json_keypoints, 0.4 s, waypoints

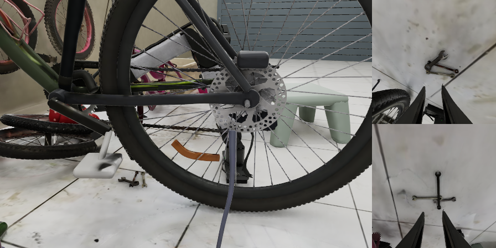R 72 -623 79, 0 1 -100, -99 12 0, 31. L 321 395 87, -11 24 -96, 18 -95 -26, 28. Camera 118 1237 470, 4 -95 -32, -100 -5 0
{"right": {"points": [71.9, -624.3, 199.2, 97.3, -625.9, 79.3, 47.1, -619.8, 79.2]}, "left": {"points": [334.2, 365.8, 202.4, 325.4, 372.1, 80.5, 316.6, 417.5, 92.9]}}

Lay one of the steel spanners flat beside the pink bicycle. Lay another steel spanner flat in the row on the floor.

{"right": {"points": [60.3, -630.0, 154.5, 85.2, -628.5, 34.5, 35.7, -626.0, 34.6]}, "left": {"points": [376.6, 374.3, 179.2, 352.0, 368.2, 58.1, 365.3, 426.1, 67.4]}}
